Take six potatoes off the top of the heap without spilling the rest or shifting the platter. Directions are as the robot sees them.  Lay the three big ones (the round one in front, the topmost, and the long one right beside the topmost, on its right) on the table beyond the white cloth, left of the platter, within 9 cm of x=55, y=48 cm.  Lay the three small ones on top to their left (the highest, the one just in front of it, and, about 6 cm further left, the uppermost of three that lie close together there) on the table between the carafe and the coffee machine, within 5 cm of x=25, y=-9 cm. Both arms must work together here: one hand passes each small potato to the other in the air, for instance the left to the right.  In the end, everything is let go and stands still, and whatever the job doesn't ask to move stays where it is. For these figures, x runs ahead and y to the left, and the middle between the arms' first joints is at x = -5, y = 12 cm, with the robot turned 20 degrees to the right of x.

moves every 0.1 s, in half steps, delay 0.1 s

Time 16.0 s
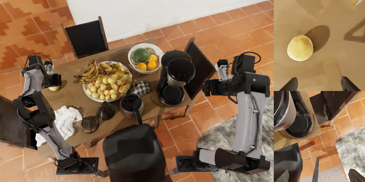C559 R582656348498589545600501502092 L374705387495594534599500515067

L573450476504526501495
L588444471504530501500
L569446481506526502500
L569448481506526500500
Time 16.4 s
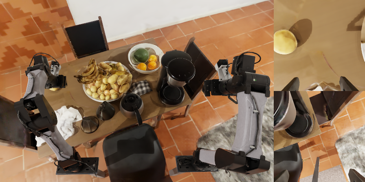C559 R582657348498589545600501502092 L384701383499594533600500503063

L573454476504526500500
L588452471504530500500
L572454480506524500500
L572454480506524500500
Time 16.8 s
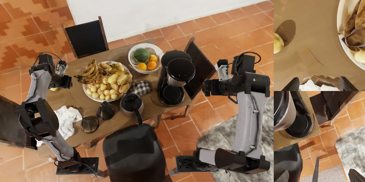C559 R582657348498589545600501502092 L394696380504594534599499490063

L576458475504526501500
L590456471502530501500
L570460479504524500500
L570460483506524500500
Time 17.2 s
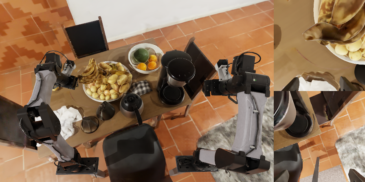C559 R582657348498589545600501502092 L405692377508594533597499477063

L577460482506526500500
L593458479504530500500
L570460483506524500500
L569464498506524500500
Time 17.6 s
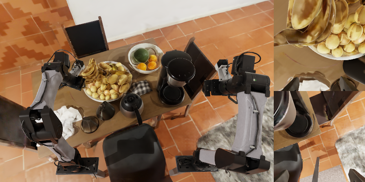C559 R582657348498589545600501502092 L417690375513594530593499464063

L576466507509526499500
L593464515509532499500
L571470516507526498500
L565484526504524500500
